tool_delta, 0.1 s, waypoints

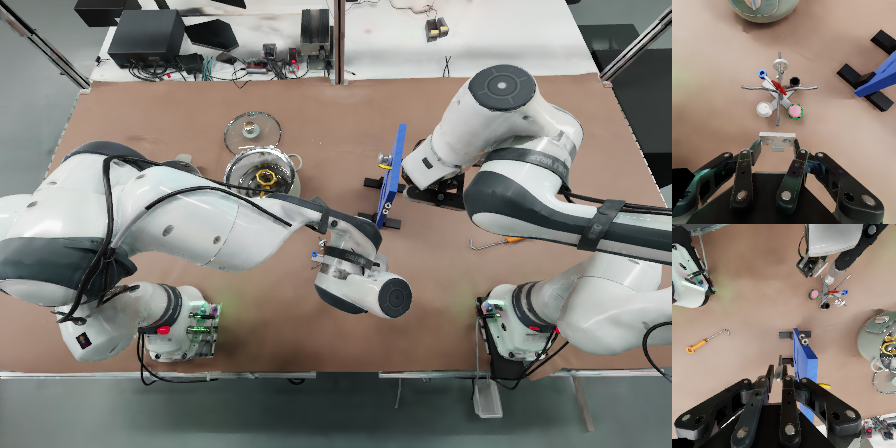R 205 589 313, 3 99 14, -98 0 20, 14. L 40 826 114, -18 96 21, 83 3 56, 53. Camera 935, -1 94 35, 100 1 0

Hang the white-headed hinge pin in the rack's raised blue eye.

R500500500500501500486 L491511507499500500460
